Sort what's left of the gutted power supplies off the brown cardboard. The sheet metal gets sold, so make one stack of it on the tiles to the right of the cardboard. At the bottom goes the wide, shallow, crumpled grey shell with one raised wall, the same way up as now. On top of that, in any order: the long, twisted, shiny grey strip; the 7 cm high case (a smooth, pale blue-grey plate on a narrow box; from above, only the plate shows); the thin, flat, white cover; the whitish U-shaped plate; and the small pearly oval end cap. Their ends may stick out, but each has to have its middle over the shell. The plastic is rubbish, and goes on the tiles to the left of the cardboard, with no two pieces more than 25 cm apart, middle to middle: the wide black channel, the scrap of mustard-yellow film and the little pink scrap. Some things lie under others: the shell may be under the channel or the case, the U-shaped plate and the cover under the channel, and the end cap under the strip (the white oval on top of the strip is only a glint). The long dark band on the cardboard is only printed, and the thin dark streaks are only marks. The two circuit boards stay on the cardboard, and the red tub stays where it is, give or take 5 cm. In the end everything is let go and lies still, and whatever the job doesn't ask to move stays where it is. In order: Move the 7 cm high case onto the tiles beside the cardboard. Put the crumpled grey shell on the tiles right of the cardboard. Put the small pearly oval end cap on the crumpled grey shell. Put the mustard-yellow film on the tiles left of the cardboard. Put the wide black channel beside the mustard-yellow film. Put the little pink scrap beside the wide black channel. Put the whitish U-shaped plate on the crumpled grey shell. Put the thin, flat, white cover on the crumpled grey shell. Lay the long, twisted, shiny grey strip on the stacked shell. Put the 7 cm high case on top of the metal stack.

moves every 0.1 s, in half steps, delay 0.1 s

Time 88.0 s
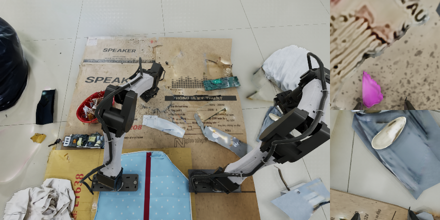C567 R629675325512599502531498405045 L475707360480596519566499575040

L485524482492502501500
L485524482492502501500
L487518488492502501500
L489516487494500500500
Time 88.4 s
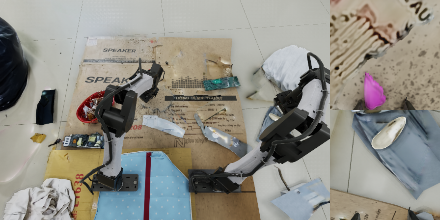C567 R629675325512599502531498405045 L474708359480596518567500575040

L490516489
L490516489494500500500
L490516489494498500500
L490516489494498500500
L490516489494498500500
